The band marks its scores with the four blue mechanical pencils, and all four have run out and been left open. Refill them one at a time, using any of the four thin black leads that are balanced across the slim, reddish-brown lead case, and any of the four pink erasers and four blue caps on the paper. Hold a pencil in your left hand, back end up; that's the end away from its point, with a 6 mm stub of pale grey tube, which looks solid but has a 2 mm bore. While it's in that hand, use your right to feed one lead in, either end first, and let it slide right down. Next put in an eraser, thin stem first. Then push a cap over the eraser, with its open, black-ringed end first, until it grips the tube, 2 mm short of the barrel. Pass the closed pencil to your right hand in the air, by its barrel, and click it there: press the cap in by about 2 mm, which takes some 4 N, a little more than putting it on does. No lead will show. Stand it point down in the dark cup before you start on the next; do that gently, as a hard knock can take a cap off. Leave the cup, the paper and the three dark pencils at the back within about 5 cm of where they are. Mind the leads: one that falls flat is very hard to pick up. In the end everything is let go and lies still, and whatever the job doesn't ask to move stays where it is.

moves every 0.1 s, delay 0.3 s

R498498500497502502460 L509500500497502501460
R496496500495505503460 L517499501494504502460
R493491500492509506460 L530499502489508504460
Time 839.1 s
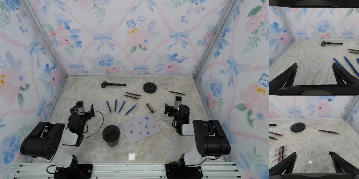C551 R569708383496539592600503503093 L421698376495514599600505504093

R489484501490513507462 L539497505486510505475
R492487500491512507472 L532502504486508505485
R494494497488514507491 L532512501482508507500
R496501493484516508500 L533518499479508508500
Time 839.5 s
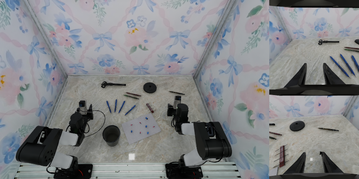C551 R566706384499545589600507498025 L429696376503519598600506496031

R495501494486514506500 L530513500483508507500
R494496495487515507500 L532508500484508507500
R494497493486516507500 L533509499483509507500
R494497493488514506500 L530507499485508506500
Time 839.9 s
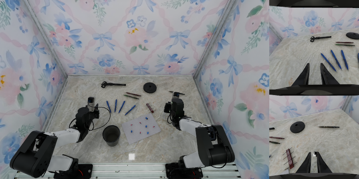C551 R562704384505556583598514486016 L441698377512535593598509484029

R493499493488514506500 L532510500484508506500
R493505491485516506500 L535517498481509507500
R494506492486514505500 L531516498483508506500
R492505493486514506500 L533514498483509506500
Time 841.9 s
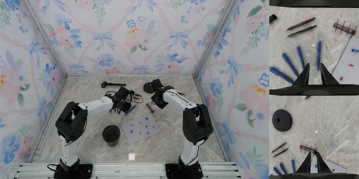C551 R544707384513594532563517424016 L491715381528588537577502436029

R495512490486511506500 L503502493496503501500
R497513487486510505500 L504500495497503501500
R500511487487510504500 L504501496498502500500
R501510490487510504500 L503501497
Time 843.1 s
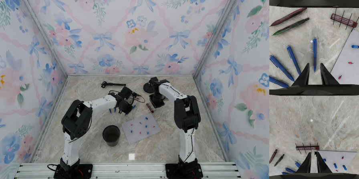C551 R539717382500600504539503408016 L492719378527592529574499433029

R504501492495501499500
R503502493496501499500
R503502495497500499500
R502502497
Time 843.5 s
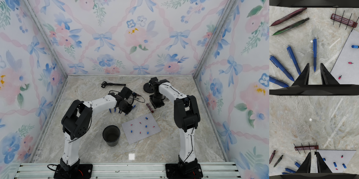C551 R539716381499600501538501407016 L492718378527592529574499433029

hold
hold
hold
hold
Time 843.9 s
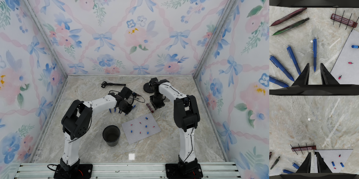C551 R540717380500600498537498407016 L492718378527592529574499433029

R503503503 L503504503
R505507504 L505509505
R506512504 L506515505
R505515504 L505521504
R502513502 L503519501
R501514500 L501518500
R501514499 L500517499
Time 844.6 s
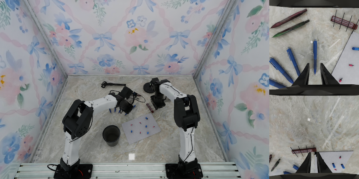C551 R542719381500600499536499407016 L494721380528591530574499432029

R501514498 L499519498
R501512498 L497521495
R500512499 L496520493497501503500
R499513498 L495517493497501503500
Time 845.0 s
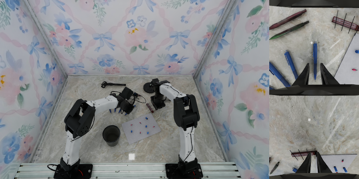C551 R542721381500600499536499407016 L495722382529590532574500432029

R499514497 L496515494498500502500
R499513497 L496514494498500502500
R499510497 L496514494498500502500
R499507498 L496512494498500502500
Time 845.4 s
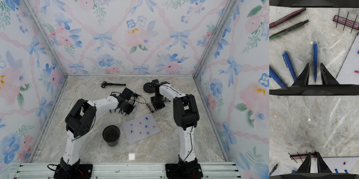C551 R542724381500600499536499407016 L495723381529590531574500432029

R499506497 L498508496
R499506497 L499503499
R499506497 L499502500
R499504497 L499502500
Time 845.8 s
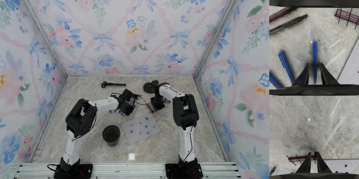C551 R542725382500600499536499407016 L494726380528591530574499432029

R499502499 L499502499
L498501499
L499501499
L499502499
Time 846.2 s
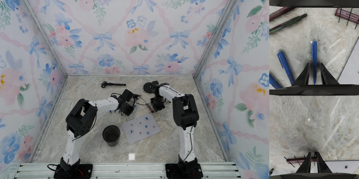C551 R542726381500600499537499407016 L494726380528591530574500432029

L499501499
L499501499
L499501499
L499501499
hold
R501499499 L499500499
R501499499500499500484 L499500499499500501472
R500500499500499500484 L499499499499500501472
L499500498499501500491
L499500498499501500492
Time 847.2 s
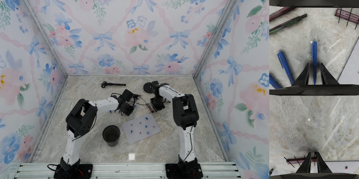C551 R542726381500600499537499407004 L494726380528591531574500432010

L499500498499500500492
L499500498499500500492
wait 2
R501491501 L499494498
R502483501 L500488498
R502471501 L500478498502500496492
R502460503 L501468498506500491492
R503454504506496500500 L501456494511500485492
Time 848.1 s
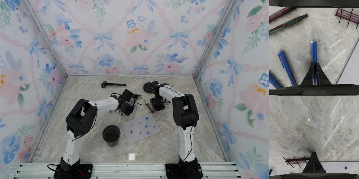C551 R542726380500600497538497408000 L494726380528591530574500432009

R505453502510493500500 L504444496516499480492
R507449499515488500500 L510432501521498475492
R507448497518485500500 L516425505525497471492
R504448497521483500500 L517426502526497470492
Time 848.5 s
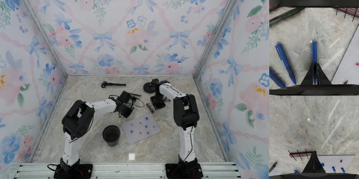C551 R542718381500600500541500409000 L490724373531590530573497432009

R501449500523482500500 L517428497526497470492
R498449500524482500500 L518429494526498470492
R496450501524482500500 L517428492526498469492
R491450499524481500500 L516426491526497468492
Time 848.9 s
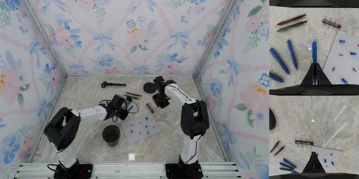C551 R544704377498599515554513417000 L490713368546577544574494433009

R488450498524480500500 L514425489526497468492
R486451496525480500500 L512424488527497468492
R485450496525481500500 L510424487527496467492
R484450495525481500500 L508424486527495467492
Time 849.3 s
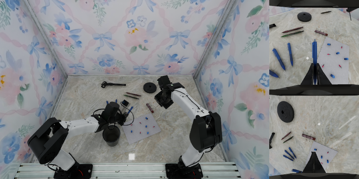C551 R543690373492593535569530434000 L492702358562556555572489431009

R482449496525481501500 L506423484527495467492
R482451494525481501500 L504421483527494466492
R480451493525481501500 L501420481526494465492
R478450492526480502500 L498419480526494464492
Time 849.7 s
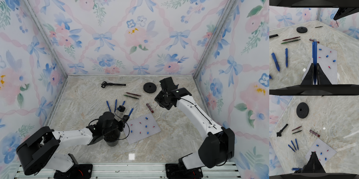C551 R540679369485586549579540453000 L494695351570535562569487429009

R476449492526480503500 L495418479525494464492
R481460497520485503500 L494427488520494469492
R479459496520485503500 L493434493518494472492
R476458494521484503500 L491442494516494475492
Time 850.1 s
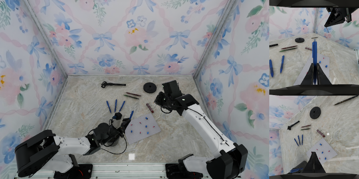C551 R536669364476576561586546477000 L496685342575508566567486427009

R472453489524481504500 L492453494513495480492
R471447487526480505500 L492459496510496484492
R471445488527480505500 L492464500508497487492
R469446488526480505500 L493470500506497489492
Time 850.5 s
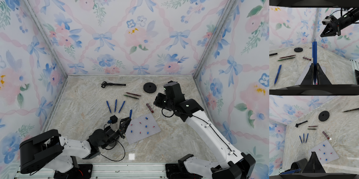C551 R531662361467567566588548496000 L496676339573489568566483427009

R468448487526480504500 L494473500506498491492
R467449486526480505500 L494474500505498491493
R466449486527479505500 L495477499505499492492
R465448486527479506500 L496480499504499493492
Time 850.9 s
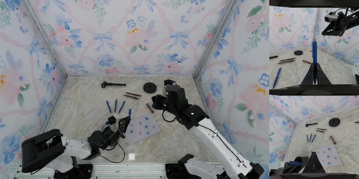C551 R523651356453553571586546522000 L495673339570484569567482428009

R462449486527479506500 L498485499503500495492
R460449485528479506500 L499490500502500497492
R461454487526480507500 L501495500
R462458491525482507500 L502498500
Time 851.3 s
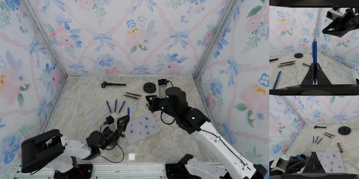C551 R514643352439540568579540547000 L494668339568478569567481428009

R472465495519487507500 L502499501
R474469496517489506500
R476471496517489507500
R481472496515491507500 L501502500
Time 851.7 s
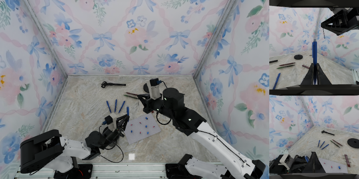C551 R503638349428529563569531565000 L494667339568476569566480428009

R482476497513491507500 L501503500
R483475497513491507500 L501503500
R485476496511492507500 L501503500
R487479494509494507500 L501503500
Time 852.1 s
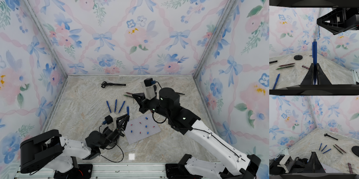C551 R499637350424524560565525572000 L494666339568475569566480428009

R488481493508495507500 L501502500
R489483492507496507500 L501503500
R491483494507497506500 L501503500
R492483495506498506500 L501502500
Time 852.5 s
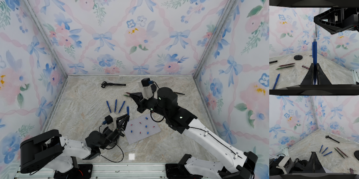C551 R496637350421521557561522576000 L494666339568475569566480428009

R493482495506498506500 L501502500
R494483495506499506500 L500502500
R494483496506499506500 L500502500
R495482497506499507500 L500502500
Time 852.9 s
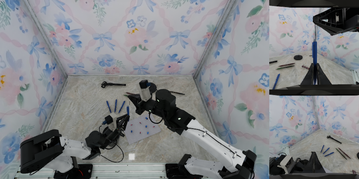C551 R494638348420520556559522577000 L494666339568475569566480428009

R497479498506499507500 L500502500
R497478498506499507500
R497478498505499507500
R497478498505499507500
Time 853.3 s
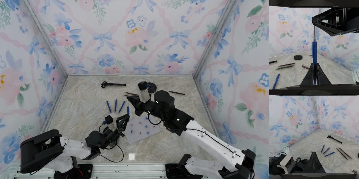C551 R493639348420521556559522578000 L494666339568475569566480428009

R498480498505499506500
R499484498504500505500
R500488498502500503500
R500491498
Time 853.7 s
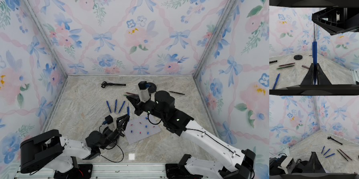C551 R492637348419517556558521578000 L494666339568476569566481428009

R501494499
R502494499
R502496499
R501498499
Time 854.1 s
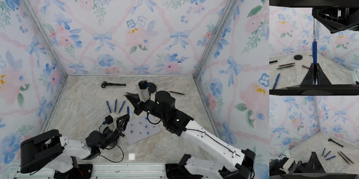C551 R492635347418514556558521579000 L494666339568476569566481428009

hold
hold
R500503500
R500503500
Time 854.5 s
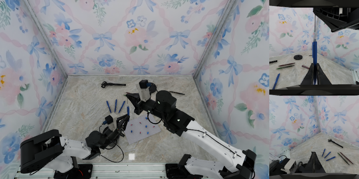C551 R492633347418513556558521579000 L494666339568476569566481428009

R500503500
hold
hold
hold
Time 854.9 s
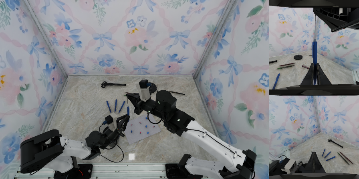C551 R492634347418513556558521579000 L494666339568476569566481428009

hold
R500502500
R500503500
R501505500
R501506499499500499500
R501508499
R501510499
R501510500
R500510500
R500510500
R500510500
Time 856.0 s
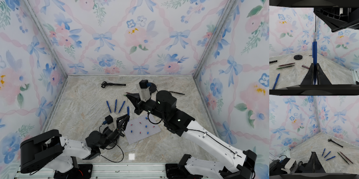C551 R493634347418514556558521579000 L494666339568476569566481428009

R500510500
R500508500
R500503500
hold
R500497500
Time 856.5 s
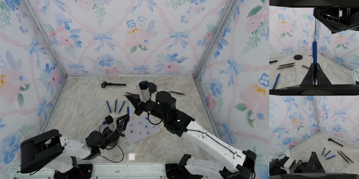C551 R493637347419516556558521578000 L494667339568476569566481428009

R500497500
hold
hold
hold
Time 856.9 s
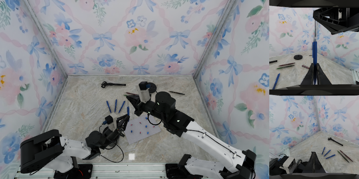C551 R493637347419515556558521579000 L494667339568476569566481428009

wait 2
R500502500500500499508
R500503500
R500504500
R500506500
R500507500499500499500
R500506500
R500505500
